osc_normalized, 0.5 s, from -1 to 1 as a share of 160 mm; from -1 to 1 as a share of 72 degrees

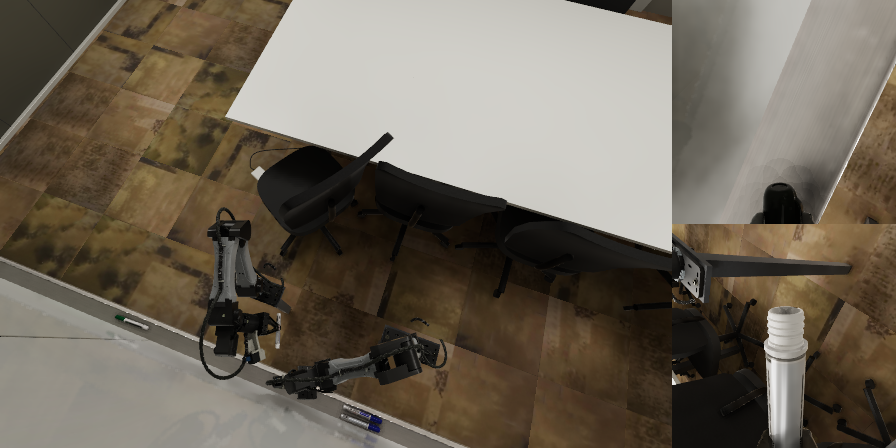R 108 -149 172, -15 67 -73, 30 -67 -68, 13. L 268 -21 39, 44 -29 -85, -86 -40 -31, 17. Camera 92 55 1305, -33 -12 -94, -34 94 0

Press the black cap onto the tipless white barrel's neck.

[0.058, 0.119, -0.191, -0.153, -0.031, -0.040, 1.00, -0.115, -0.112, 0.107, -0.321, 0.027, 0.239, 1.00]
